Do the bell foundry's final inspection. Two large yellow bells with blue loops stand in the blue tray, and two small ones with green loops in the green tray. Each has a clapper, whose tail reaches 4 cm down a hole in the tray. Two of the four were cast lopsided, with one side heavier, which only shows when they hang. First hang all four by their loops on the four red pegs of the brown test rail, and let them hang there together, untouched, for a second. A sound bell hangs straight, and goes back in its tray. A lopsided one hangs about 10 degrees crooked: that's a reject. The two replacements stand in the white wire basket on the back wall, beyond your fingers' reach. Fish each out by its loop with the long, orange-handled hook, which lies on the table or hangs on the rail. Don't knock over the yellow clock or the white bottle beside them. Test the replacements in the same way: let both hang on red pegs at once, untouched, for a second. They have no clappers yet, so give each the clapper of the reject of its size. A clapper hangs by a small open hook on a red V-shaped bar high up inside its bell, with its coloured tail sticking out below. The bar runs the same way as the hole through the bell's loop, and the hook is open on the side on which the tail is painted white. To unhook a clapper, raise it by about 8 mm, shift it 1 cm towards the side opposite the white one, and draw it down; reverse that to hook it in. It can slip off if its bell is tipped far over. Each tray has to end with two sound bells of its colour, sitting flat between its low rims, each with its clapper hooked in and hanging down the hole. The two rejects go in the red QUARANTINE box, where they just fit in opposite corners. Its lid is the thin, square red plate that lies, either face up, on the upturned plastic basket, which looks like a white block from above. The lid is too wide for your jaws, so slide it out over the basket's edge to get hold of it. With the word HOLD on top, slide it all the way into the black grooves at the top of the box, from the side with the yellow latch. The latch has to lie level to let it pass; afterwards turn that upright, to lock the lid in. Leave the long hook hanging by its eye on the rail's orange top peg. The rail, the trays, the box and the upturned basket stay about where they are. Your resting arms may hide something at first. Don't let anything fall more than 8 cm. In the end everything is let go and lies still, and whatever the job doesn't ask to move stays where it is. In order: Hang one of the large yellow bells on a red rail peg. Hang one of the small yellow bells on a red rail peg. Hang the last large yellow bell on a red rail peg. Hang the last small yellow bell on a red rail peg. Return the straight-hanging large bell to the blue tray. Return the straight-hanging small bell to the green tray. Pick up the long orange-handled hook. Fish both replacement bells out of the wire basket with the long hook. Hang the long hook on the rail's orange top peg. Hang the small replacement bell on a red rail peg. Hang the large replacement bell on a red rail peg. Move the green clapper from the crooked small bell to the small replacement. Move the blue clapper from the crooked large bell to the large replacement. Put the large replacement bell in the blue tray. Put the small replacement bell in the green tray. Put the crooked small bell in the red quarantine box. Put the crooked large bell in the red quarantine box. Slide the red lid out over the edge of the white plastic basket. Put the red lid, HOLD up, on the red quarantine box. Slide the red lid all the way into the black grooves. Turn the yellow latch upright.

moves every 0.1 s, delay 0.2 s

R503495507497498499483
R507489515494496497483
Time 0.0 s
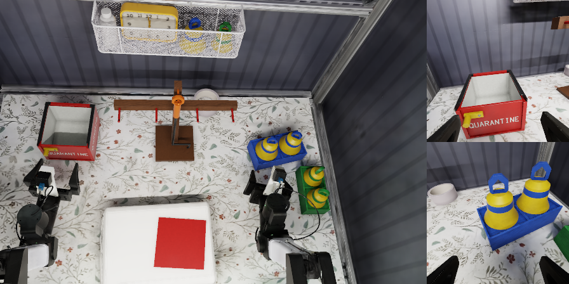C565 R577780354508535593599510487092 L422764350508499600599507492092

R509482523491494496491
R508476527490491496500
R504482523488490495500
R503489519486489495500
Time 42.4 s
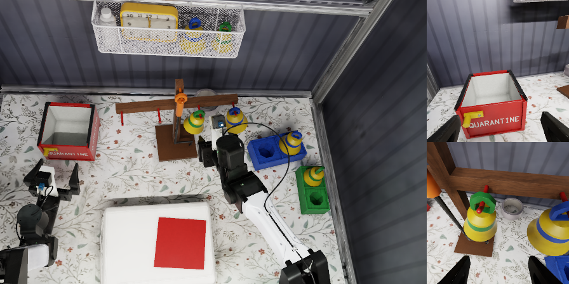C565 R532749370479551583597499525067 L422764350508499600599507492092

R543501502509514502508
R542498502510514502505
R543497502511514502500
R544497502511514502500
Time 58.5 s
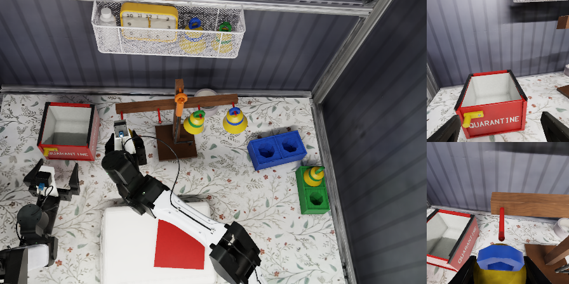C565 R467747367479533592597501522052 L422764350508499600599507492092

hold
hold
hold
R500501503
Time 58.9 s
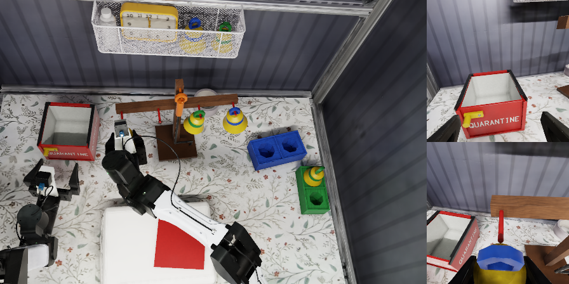C565 R467746367479533592598501522052 L422764350508499600599507492092

R499501505
R499501508
R498501510
R497501512
R495505512
R494508514
R494510517
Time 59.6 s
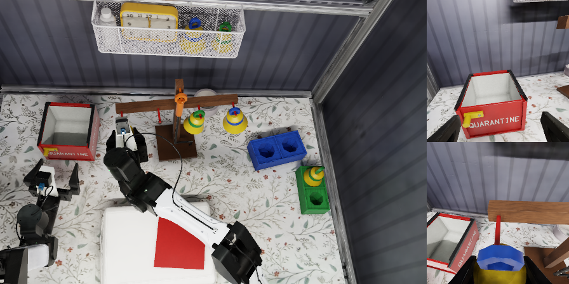C565 R468744369479533592597501522052 L422764350508499600599507492092

R495511518
R496512518
R496511515
R496512514
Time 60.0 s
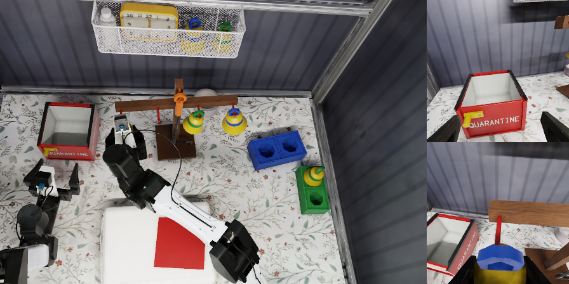C565 R467745371478533592597501523052 L422764350508499600599507492092

R496512514
R495514514
R494516514
R495515511
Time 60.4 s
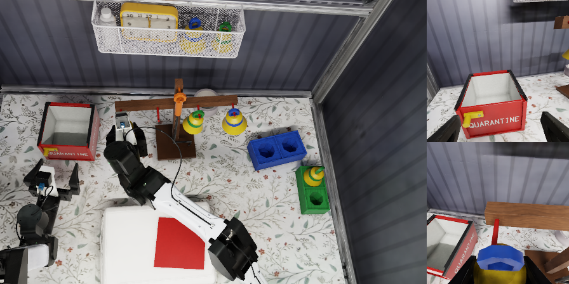C565 R467746374478533592597501523052 L422764350508499600599507492092

R495514509
R495513508
R495513507
R495513507
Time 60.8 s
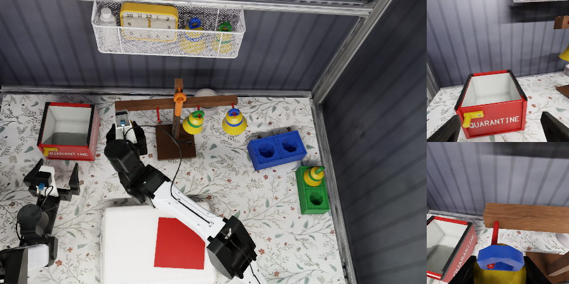C565 R467747375478533592597501522052 L422764350508499600599507492092

R496513506
R498510503
R498505500
R500503499
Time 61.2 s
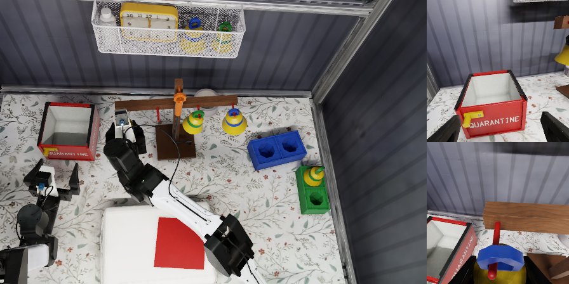C565 R465749377479532592598501522052 L422764350508499600599507492092

R500503499
R500502499
R500502499
R500502499
R500502499
R500503500
R501502500
R501502500
R500502500
R500502499
R500502500
R501502500
hold
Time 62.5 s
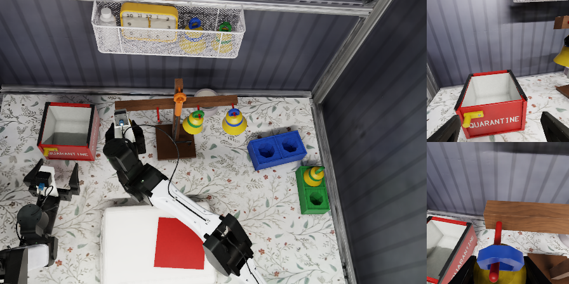C565 R465749377479532592598501522052 L422764350508499600599507492092

hold
hold
R500502499
R500502499499500500522
R500502500499500500522
R501502500499500499520
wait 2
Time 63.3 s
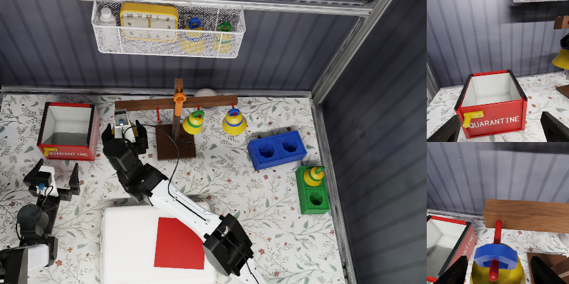C565 R466750377479533592598501522073 L422764350508499600599507492092

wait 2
R500496487
R501493475
R505489463
R507475453
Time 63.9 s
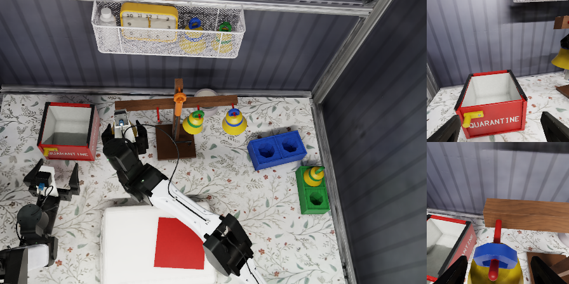C565 R466752375479535591597499522073 L422764350508499600599507492092

R507464461504501505500
R521464470506503506500
R535474478506504506500
R542486480504505504500
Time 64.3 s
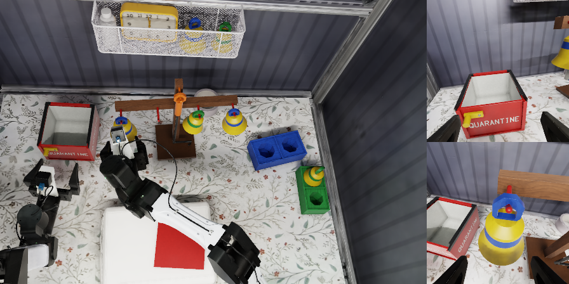C565 R466749363477536590597498526073 L422764350508499600599507492092

R544488486505505504500
R545487491506505506500
R549489493506504506500
R536486496506503505500
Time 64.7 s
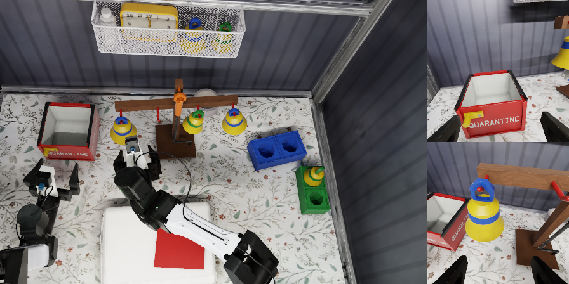C565 R479752357480537591597497523073 L422764350508499600599507492092

R534486495506502505500
R534488493506500505500
R541494489505500504500
R531491492505500504500
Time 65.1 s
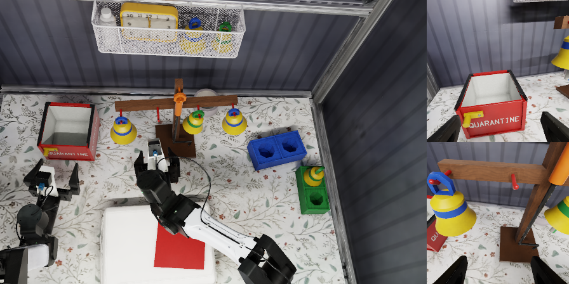C565 R492753357483535592598497519073 L422764350508499600599507492092

R531489494506500505500
R533492493506499504500
R540497489505499503500
R531493492505499503500
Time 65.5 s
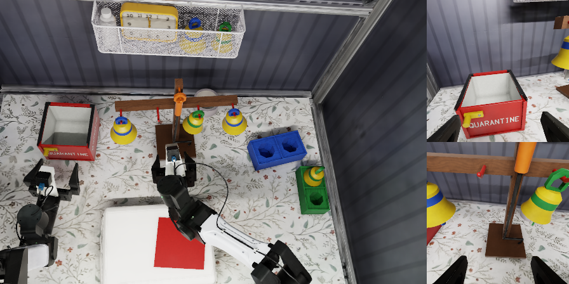C565 R503755355484534593598497518073 L422764350508499600599507492092

R529491493506499504500
R531493492506499504500
R539499489505499503500
R531496492505499503500
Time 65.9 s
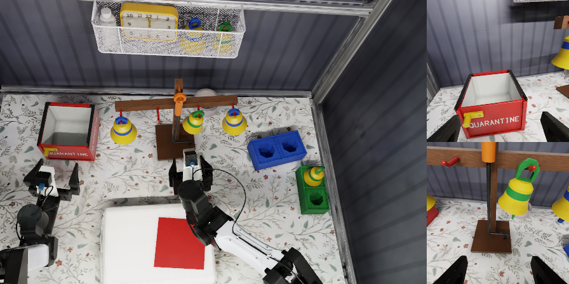C565 R515757354485532593599497517073 L422764350508499600599507492092

R529494492506499503500
R529495491506498503500
R537499488505498503500
R530497491505499503500
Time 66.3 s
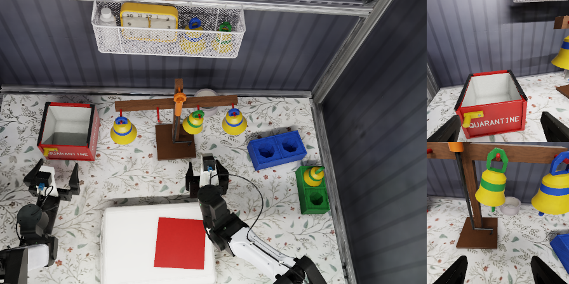C565 R526760352486531594599498515073 L422764350508499600599507492092

R528495492506498503500
R528497491506497502500
R536501488505498502500
R528498491505498502500
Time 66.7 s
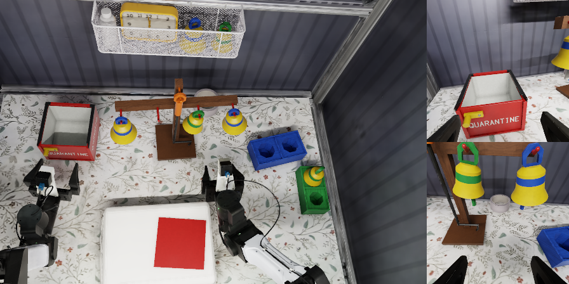C565 R538762351487530595599498514073 L422764350508499600599507492092

R524497491506497502500
R526498491506497501500
R534502488506497501500
R526498491505498501500
